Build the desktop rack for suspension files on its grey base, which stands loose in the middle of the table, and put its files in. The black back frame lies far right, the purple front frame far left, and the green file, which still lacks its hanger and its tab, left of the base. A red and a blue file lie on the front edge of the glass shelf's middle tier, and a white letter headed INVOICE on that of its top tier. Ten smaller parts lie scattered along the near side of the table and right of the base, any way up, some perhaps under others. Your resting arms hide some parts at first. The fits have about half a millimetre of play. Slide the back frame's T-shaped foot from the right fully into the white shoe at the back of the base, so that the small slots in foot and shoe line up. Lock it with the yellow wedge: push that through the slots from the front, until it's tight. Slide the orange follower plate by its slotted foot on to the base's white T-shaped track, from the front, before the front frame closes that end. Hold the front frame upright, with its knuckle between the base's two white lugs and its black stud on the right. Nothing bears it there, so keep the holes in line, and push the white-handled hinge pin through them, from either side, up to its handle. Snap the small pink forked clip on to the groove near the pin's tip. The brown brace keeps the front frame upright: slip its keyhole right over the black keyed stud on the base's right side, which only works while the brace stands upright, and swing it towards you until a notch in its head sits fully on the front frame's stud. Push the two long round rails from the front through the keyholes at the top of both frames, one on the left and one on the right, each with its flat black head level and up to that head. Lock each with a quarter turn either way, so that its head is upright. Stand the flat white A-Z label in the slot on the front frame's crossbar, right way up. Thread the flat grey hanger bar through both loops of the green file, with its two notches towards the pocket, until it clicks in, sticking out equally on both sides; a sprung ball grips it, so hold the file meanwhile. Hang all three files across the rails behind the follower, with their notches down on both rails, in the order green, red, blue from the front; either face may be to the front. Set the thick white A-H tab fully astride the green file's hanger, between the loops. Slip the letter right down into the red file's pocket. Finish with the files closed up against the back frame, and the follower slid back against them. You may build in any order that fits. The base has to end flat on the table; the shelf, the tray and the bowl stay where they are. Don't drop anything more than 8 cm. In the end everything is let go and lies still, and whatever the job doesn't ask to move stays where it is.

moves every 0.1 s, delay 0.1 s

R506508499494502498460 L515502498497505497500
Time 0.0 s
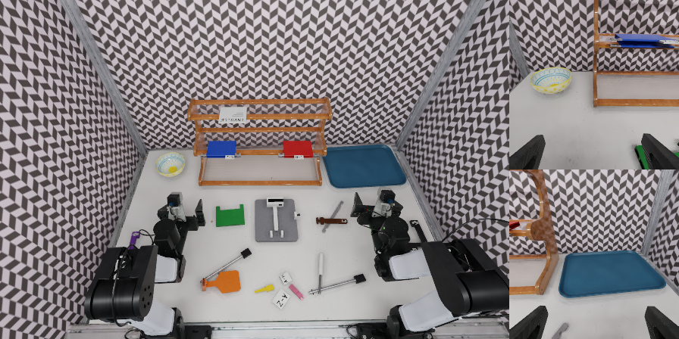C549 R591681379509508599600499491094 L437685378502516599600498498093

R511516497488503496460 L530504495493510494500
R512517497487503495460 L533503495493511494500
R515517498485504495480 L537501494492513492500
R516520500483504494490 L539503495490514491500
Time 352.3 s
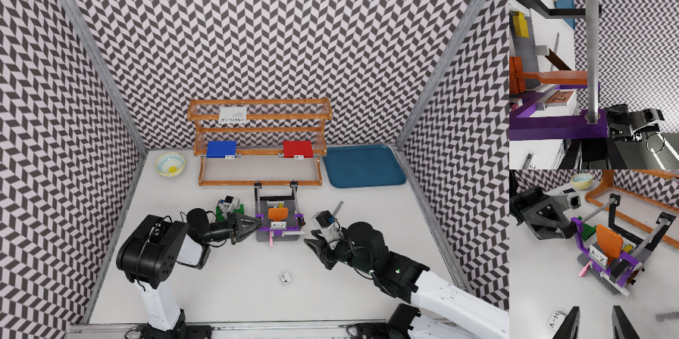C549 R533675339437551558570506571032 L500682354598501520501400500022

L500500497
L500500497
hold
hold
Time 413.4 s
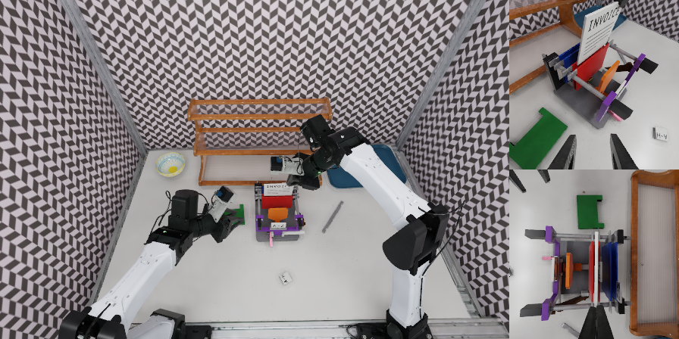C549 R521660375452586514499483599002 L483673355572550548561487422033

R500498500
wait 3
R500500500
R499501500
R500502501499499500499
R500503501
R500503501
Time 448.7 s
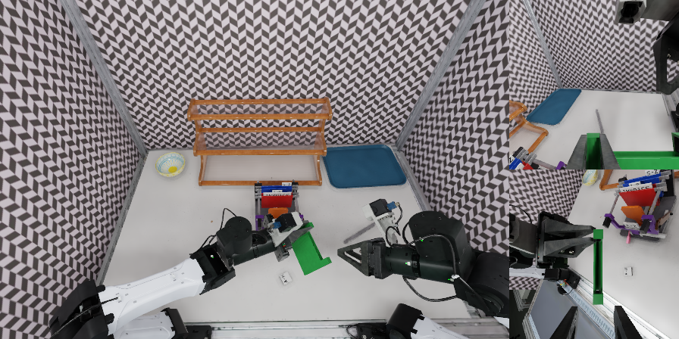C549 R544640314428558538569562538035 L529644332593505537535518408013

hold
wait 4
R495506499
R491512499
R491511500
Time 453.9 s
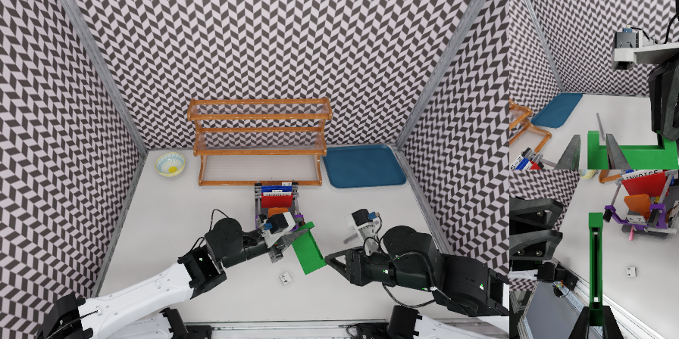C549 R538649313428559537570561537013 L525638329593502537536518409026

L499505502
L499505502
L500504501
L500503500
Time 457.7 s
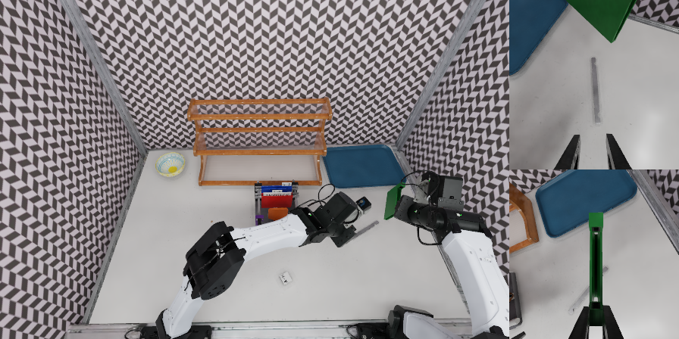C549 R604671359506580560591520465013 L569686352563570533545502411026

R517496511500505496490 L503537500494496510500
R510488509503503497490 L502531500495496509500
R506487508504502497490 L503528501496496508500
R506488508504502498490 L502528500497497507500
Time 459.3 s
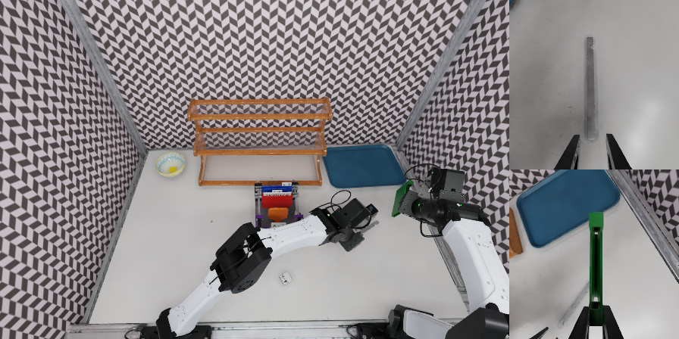C549 R610671362512580559590517459013 L575701353553580529548500413026

L496512499500498503500
L497508500
L498505500
L498504500
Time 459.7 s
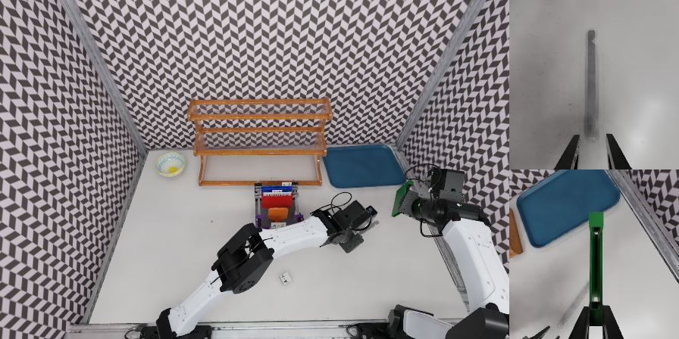C549 R610671362512580559590517459013 L575703353551581530550501413026

L498504499
L499504499
L499503499
hold
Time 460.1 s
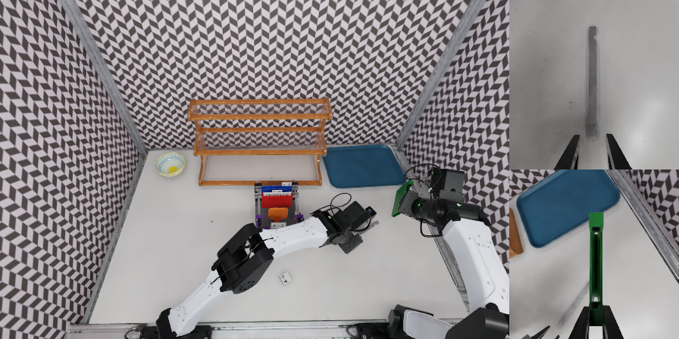C549 R610671362512580559590517459013 L574704353550582530550501414026

hold
L501498500
L502497501
L501498500
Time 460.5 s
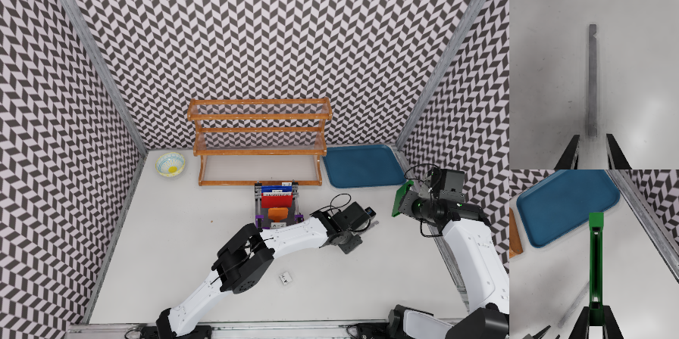C549 R610671362512580559590517459013 L574704353550582530550501414026

L501498500
L500505502
L500510503
L499515503
L498517503
L498516503
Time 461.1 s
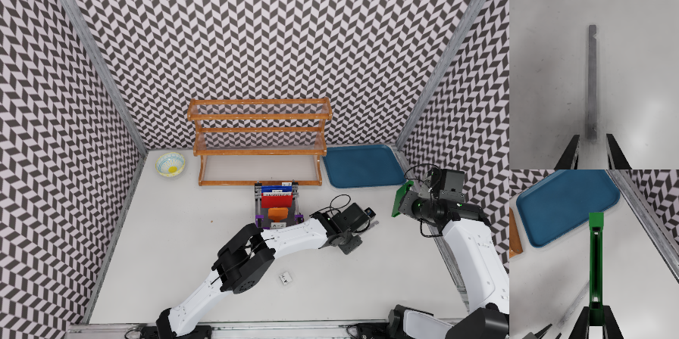C549 R610671362512580559590517459013 L574706353550581530550501414026

L499514503
L500513502
L500510502
L499510501
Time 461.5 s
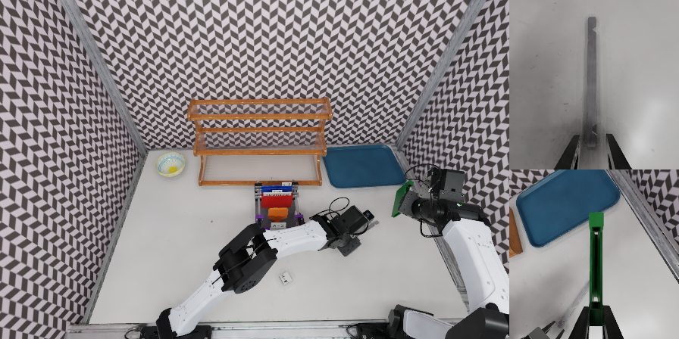C549 R610671362512580558590517459013 L574709353550581530550501414026

L499510501
L498510501
L498510501
L498509500
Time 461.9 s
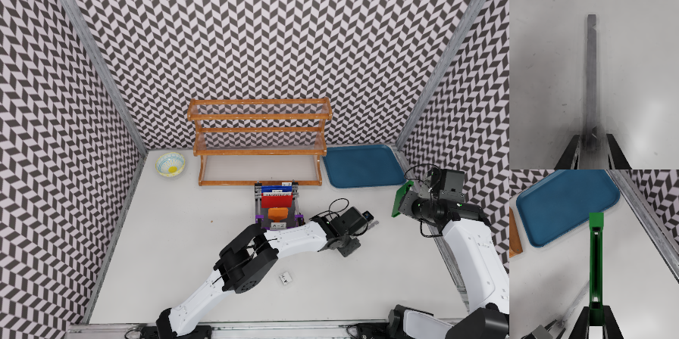C549 R610671362512580558590517459013 L575711353551581530550501414026

L498507501
L498506501
L498506501
L498506500
L498505500
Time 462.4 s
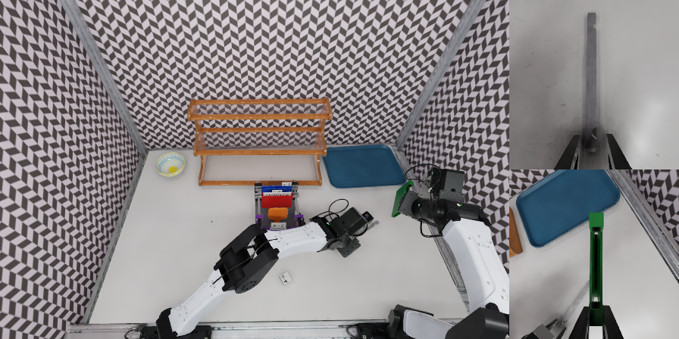C549 R610671362512580558590517459013 L575711353551581530550501414026

L498504501
L499502501
L499500502
hold
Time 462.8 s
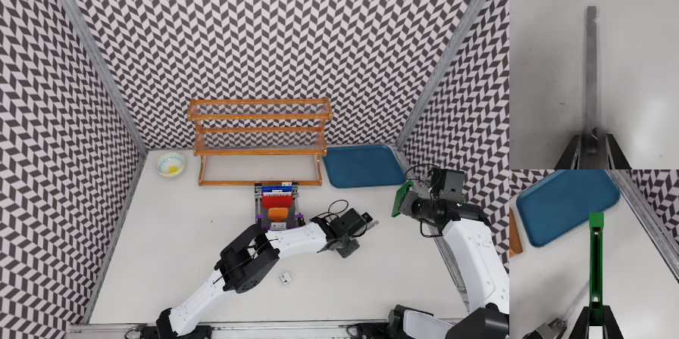C549 R610671362512580558590517459013 L574713353550581530550501413026

hold
hold
hold
hold
L500500499499501500474
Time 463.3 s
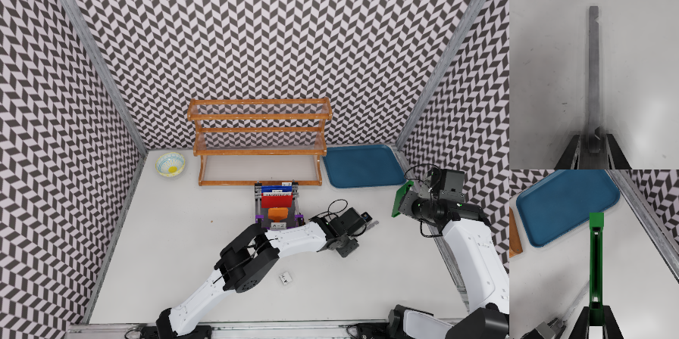C549 R610671362512580558590517459013 L574713353550581530550501413026

L500499499499501500474
L500500499499501500490
L500499500500500500491
L500499499500500500491
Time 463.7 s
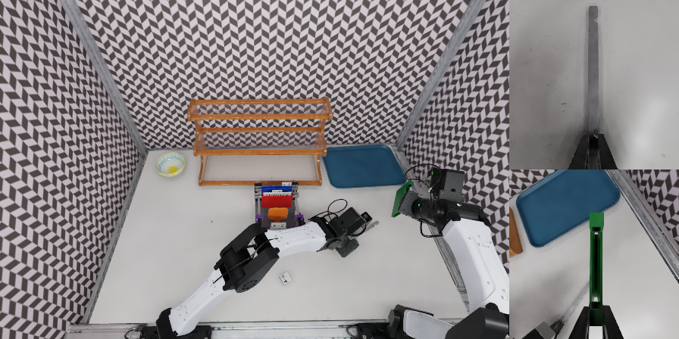C549 R610671362512580558590517459013 L574713353550581529550501413010

hold
L500494500
L500489500501499500491
L500479500
L500469500
L497459499502503499491
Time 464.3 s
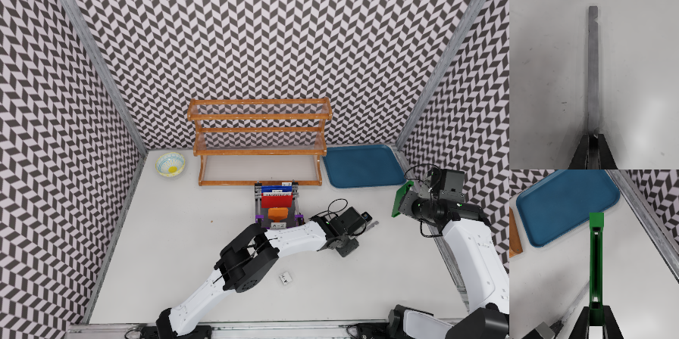C549 R610671362512580558590517459013 L574712353549582529549501413010

L495451497504507498491
L489441495507511496491
L486429496509513494491
L487435497509512493491
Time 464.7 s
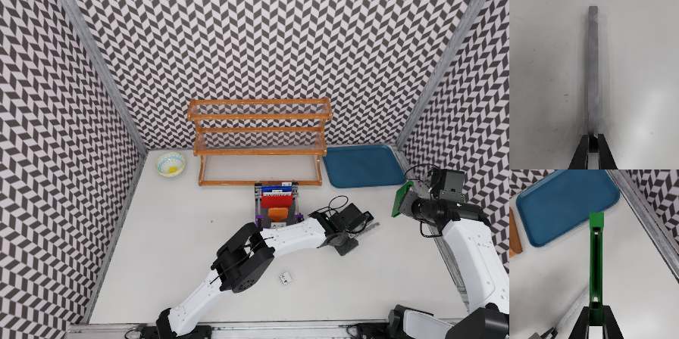C549 R610671362512580558590517459013 L571706351549583526543503410010

L484440498510512493491
L479448495510513494491
L475452494511514494491
R491500496500495501490 L473448495512514492491
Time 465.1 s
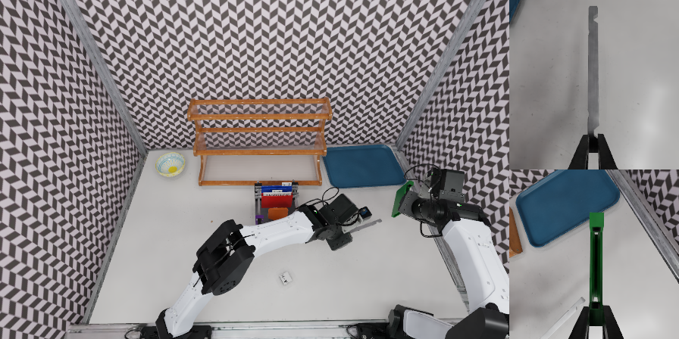C549 R610671362512580558590517459013 L564694350553581525532508406010

R482501491499489502490 L472447496513515491491
R474501487498484503490 L470448495513515490491
R470498484499481504490 L468453494514515491491
R468497484499480504490 L466459493514514492491
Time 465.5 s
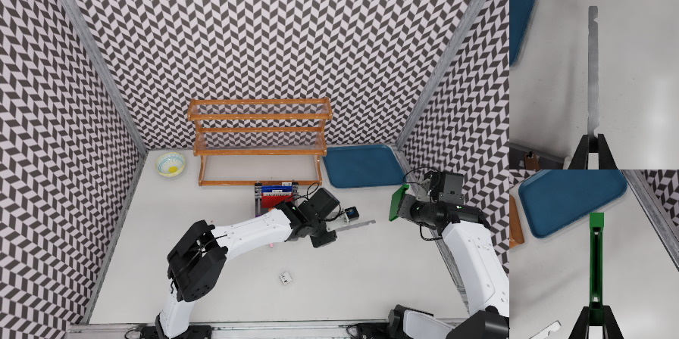C549 R607672359507582557592517464013 L552685348558578524520515403010

R466498483498479504490 L466462493514514492491
R464499482498478504490 L465465494514514492491
R464500482498478505490 L464467494515514492491
R464500481498478505490 L463469493515514492491
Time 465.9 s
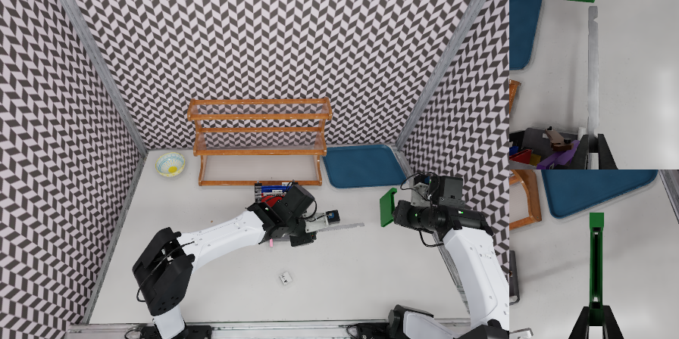C549 R599672355494583555596520480013 L539679346563574524509523403010

R464500481498478505490 L463471493516514492491
R464500480498478505490 L463473493516514493491
R464500480498478505490 L463475493516515493491
R463499479498478506490 L463477494517515493491
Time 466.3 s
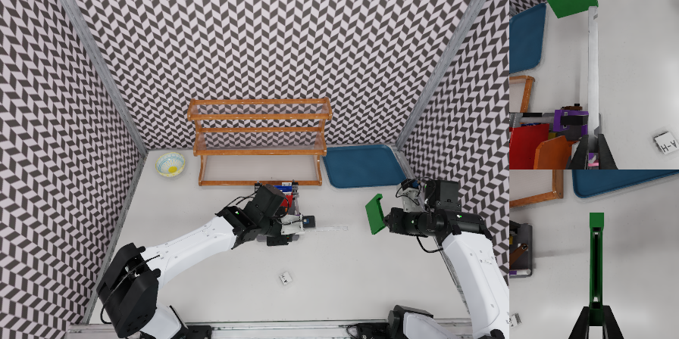C549 R591673350481584551597524497013 L524675345567570525500534406010

R463499478498477506490 L462480494518515493491
R465499479498478506490 L465483493518515493491
R463500477497477506490 L466484494520515493491
R460500475497476507490 L466485496521516493491
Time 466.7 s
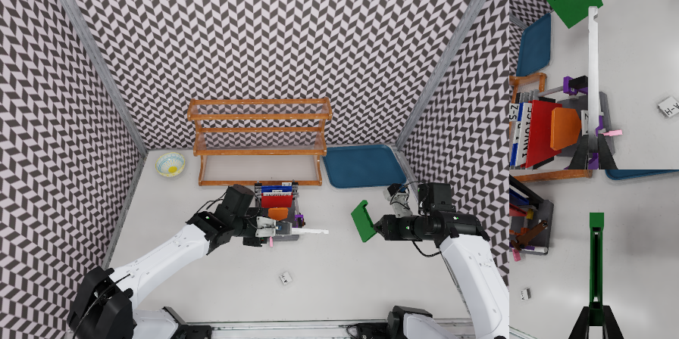C549 R583674345469585543595527514013 L510673345571565527491546412010

R465499478497479506490 L474485496519514494491
R464499475497478507490 L475486498521515494491
R461499473497476508490 L475488498523516494491
R456499470496473509490 L472491502526515494491
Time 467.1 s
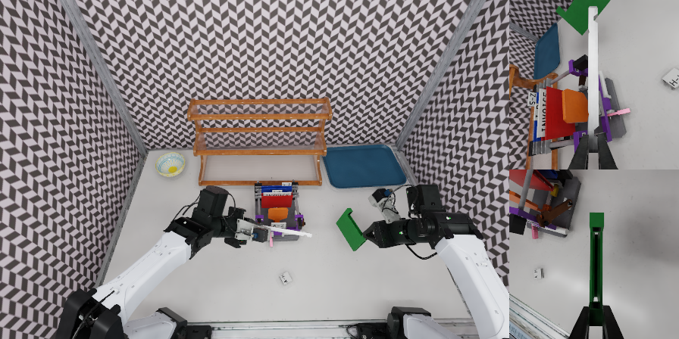C549 R573675340458584533589532532013 L498673346576558530485560421010

R454500468496472509490 L475490503528515494491
R454500468495471509490 L482487505530516494491
R455500468495471509490 L486485508531515495491
R457500470495472509490 L489495504526514496491
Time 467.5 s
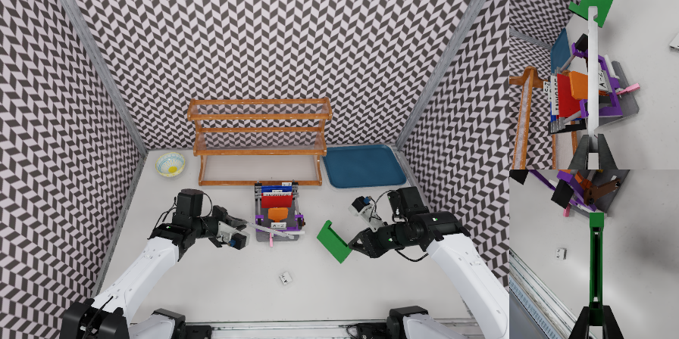C549 R561675332446583517576538553013 L487674350580550535480575437010

R460498472496475509490 L491506500519514497491
R469497477497480508490 L494511495512512498491
R474497479496483508490 L501504493509509498491
R477497482496486507490 L507496491507507497491
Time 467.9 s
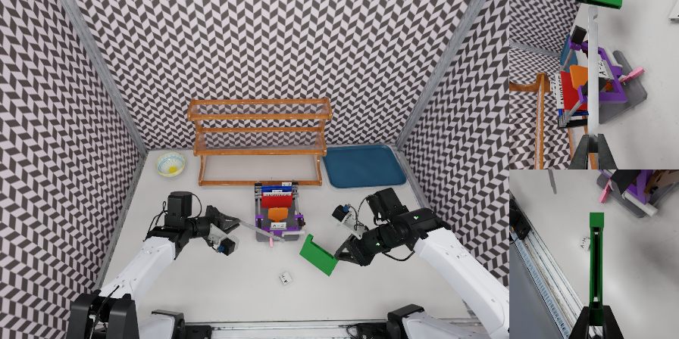C549 R551676325440580501560543567013 L483677352583544535475584452010

R478497482496486506490 L509493491505505497491
R481496483497488506490 L509492491504504497491
R484495486498490506490 L508493491503503497491
R485494488498491506490 L507493492502502497491
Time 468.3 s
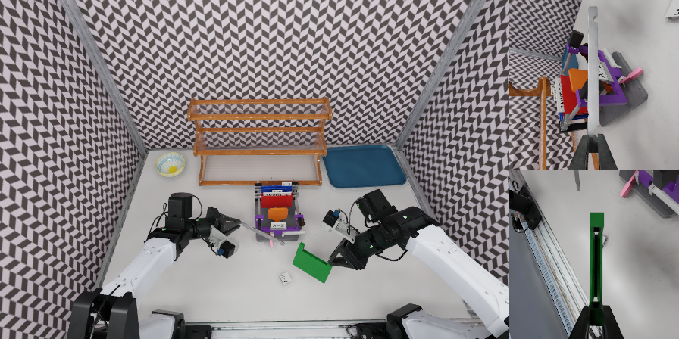C549 R546677322439579492551547572013 L484678351584543534474586455010

R488495490498492505490 L506492493502502498491
R490495491498494505490 L507492492501501498491
R492494493499495505490 L509493491
R493493493499496504490 L509493491
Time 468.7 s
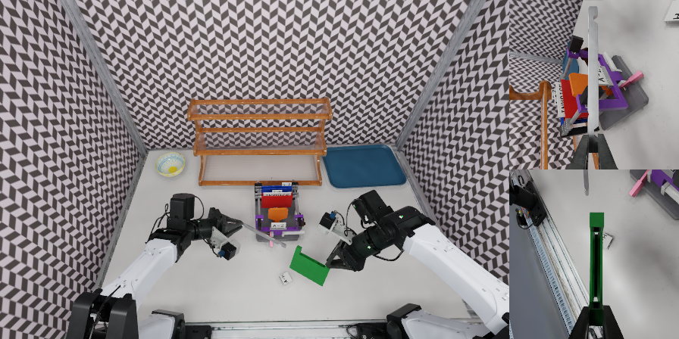C549 R545678320439578489548548573014 L486677350585542533474586457010

R493493493499496504490 L506495493
R493494493499496504490 L503495496
R495494495499497504490 L501495497
R497495497499498503490 L501495497
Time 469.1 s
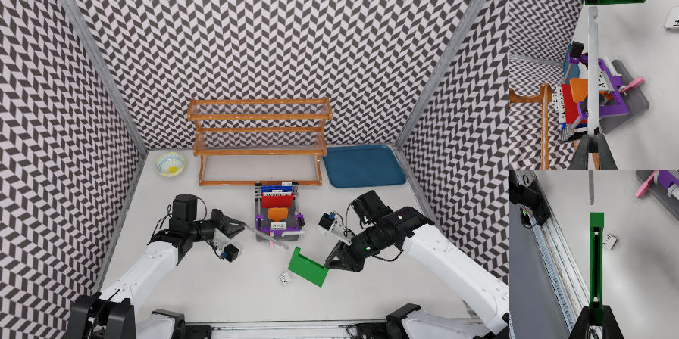C549 R543677319437577487545549574014 L487677349585542532474586457010

R498496498 L502495497
R499497500 L502495496
L501495497
L500497499
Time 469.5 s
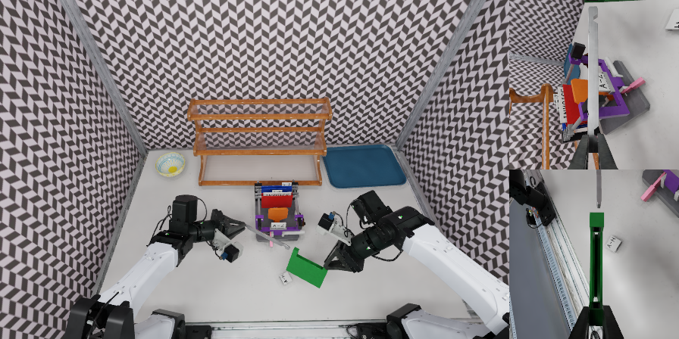C549 R543676319435575486543551575014 L487676349585541533474587457010

hold
hold
hold
hold
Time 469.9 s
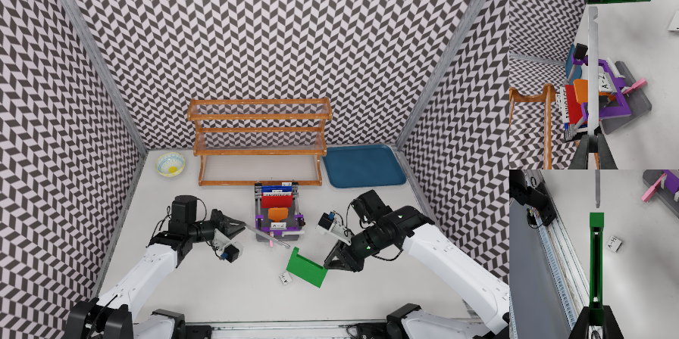C549 R542676319435575486543551575014 L488675348585541533475587457010

hold
L502501499
L503501498499501499491
L504501498
L505501498
L504501499
L502501500
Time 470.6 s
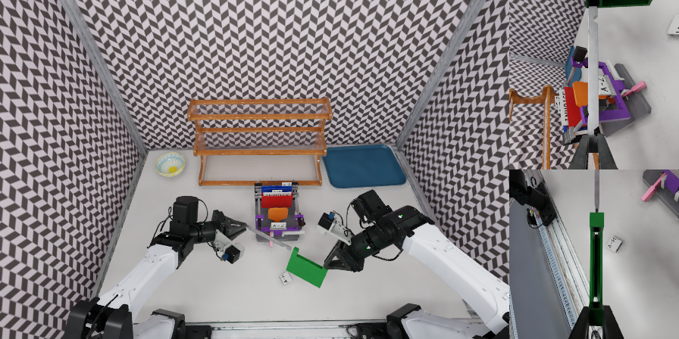C549 R542676319435575486543551575014 L489676347586540532475587457010

hold
hold
hold
hold
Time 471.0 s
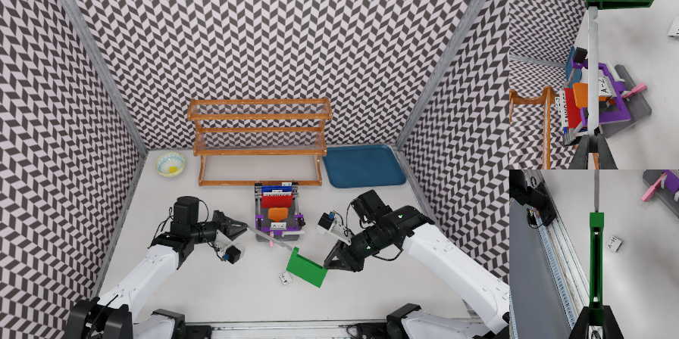C549 R542676319435575486543551575014 L489676348586540532476587457010

L501501500
L502501500499500500491
L503501498
L504501498
L503501498
hold
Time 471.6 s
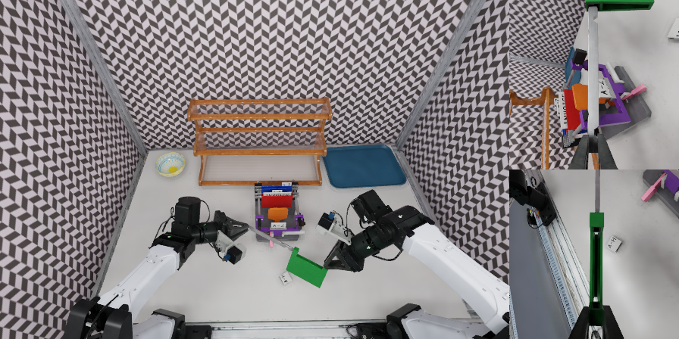C549 R542676319435575486543551575014 L490676347586540532476586456010

hold
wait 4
L501499499
L502499499
L503499499
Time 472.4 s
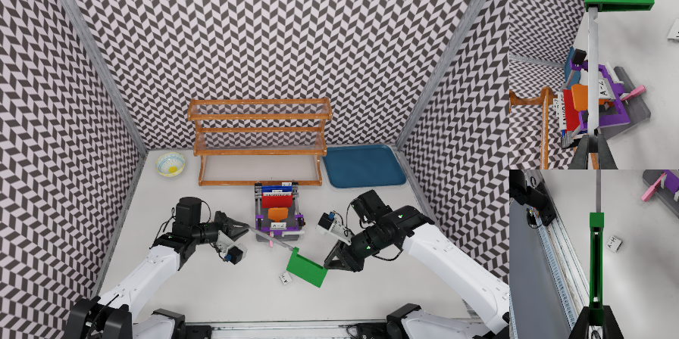C549 R543676319436575486543551575014 L490676347586541532476586456010

L503499498
L502498498
hold
hold
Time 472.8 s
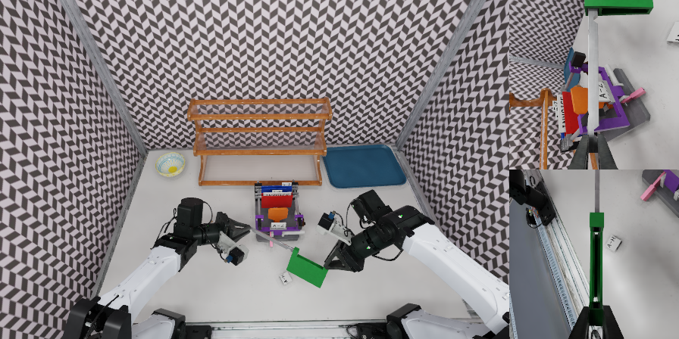C549 R543676319436575486543551575014 L491677346586541531475586456010

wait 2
L502499501
L504499501501499499491
L506499500
L506498499
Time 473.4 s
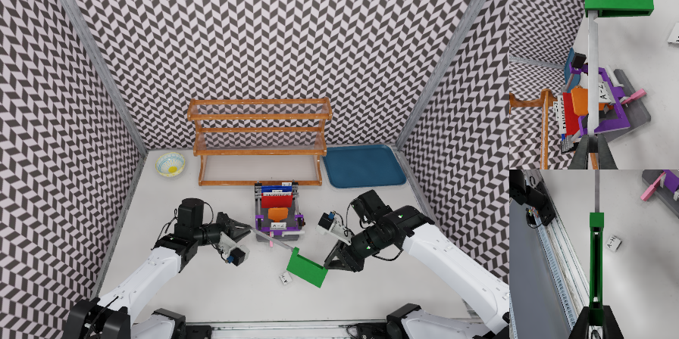C549 R543676319436575486543551575014 L492677346586540532476586456010

L506497500
L506498500
L505498501
L505498502500497499491
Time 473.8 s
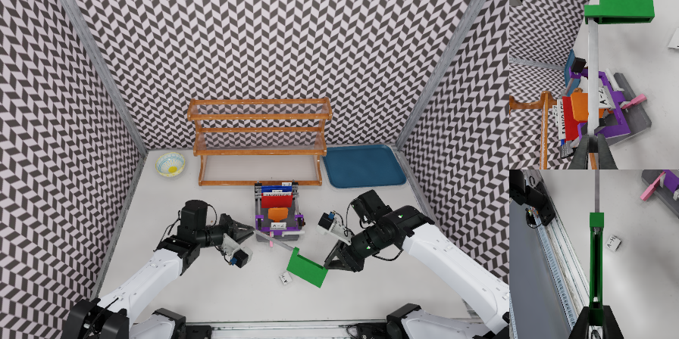C549 R543676319436576486543551575014 L494677345586540532476586456010

L506498501
L508497500
L509497499
L510497499
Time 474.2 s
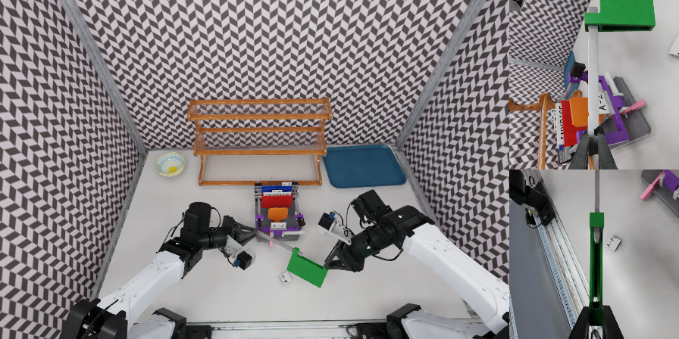C549 R543676319436576486544551574014 L497677343586540531476586455010

L510497499
L510497499
L509497499
L509497499502498499491
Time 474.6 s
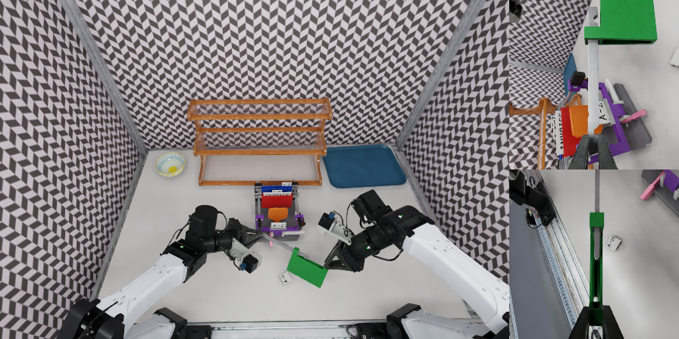C549 R543676319436575486544551574014 L501677341586540531476586455010

L509497499502498499491
L510497499502498499491
L510497498
L509497498
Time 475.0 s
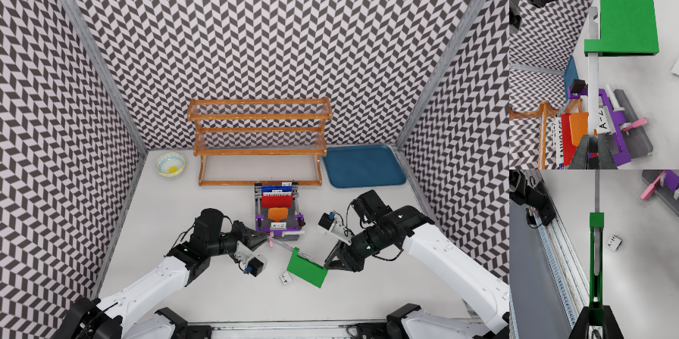C549 R543676319436575486543551574014 L504677339586540531476586455010

L507497499501499500491
L506497500
L505497500
L506498499
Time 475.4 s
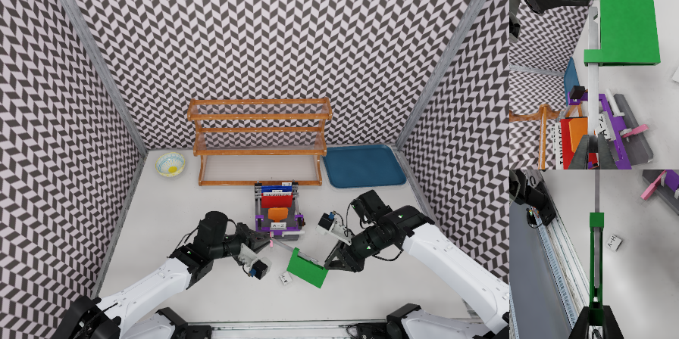C549 R543676319436575485543551574014 L506677338586540531476586455010

L507498498501501499491
L506498499
L504498500
L503499501
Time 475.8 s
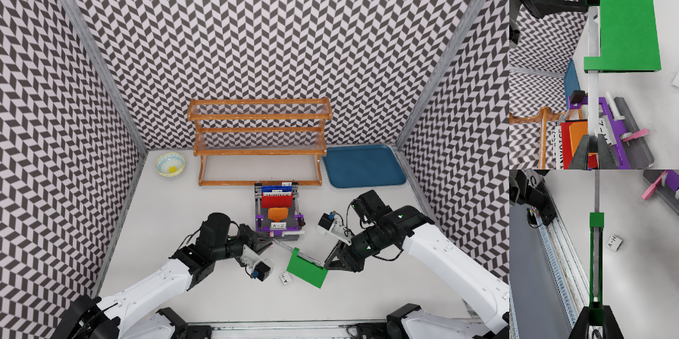C549 R543676319436575485543551574014 L508676337586540531476586456010

L502499501
L502499501
L502499501
L502499501
hold
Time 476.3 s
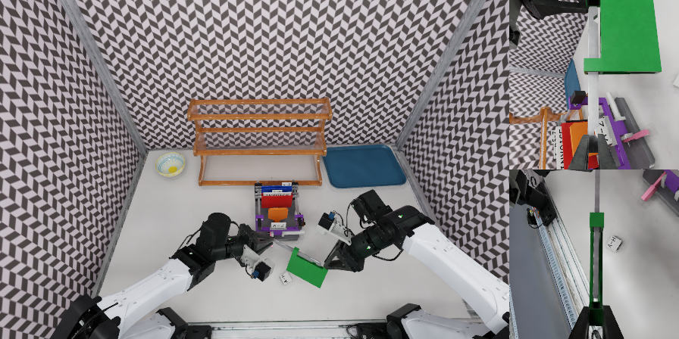C549 R543676319436575486543551575014 L508676337586540531476587456010

hold
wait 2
L502499500
L503498499501499501491
L504498499
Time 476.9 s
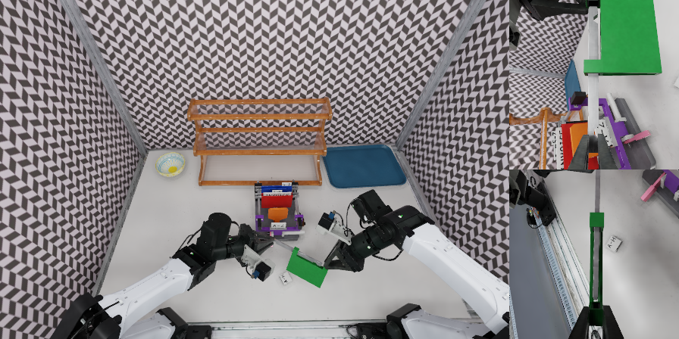C549 R543676319436575486543551575014 L508676337587539531476587456010

L503498499
L502498500
L501498500
hold
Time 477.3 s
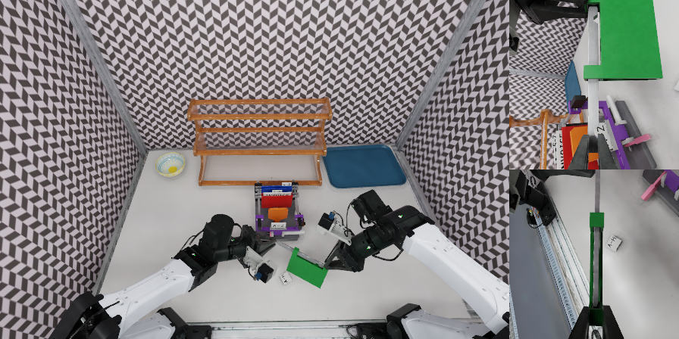C549 R543676319436575486543551574014 L510676336586540531476587457010

hold
L500498501
L500498501
L499498501
L499498501
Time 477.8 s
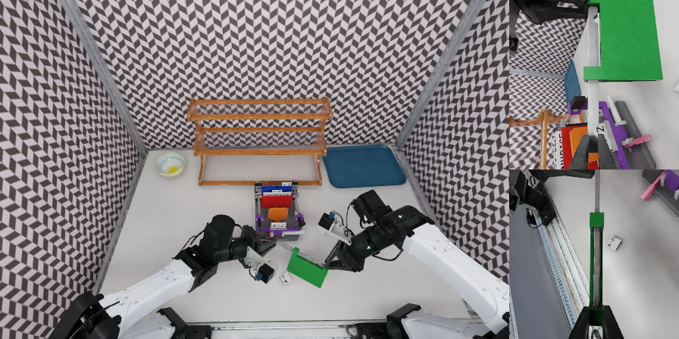C549 R543676319436575486543551574014 L510677336586540531476587457010

L500498501
L501498500
L502498500
L503498499
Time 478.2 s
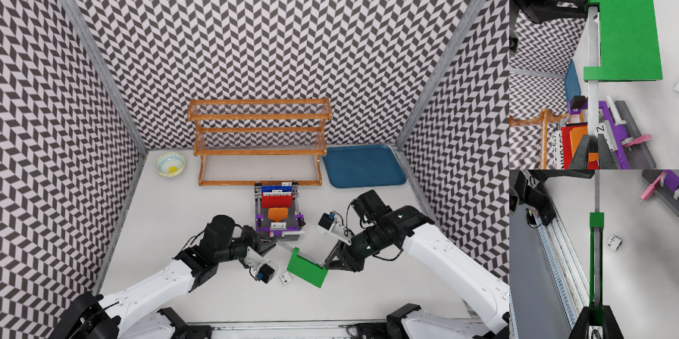C549 R543676319436575486543551574014 L510676336586540532476587457010

L504498499
L504498499
L504498499
L505498499
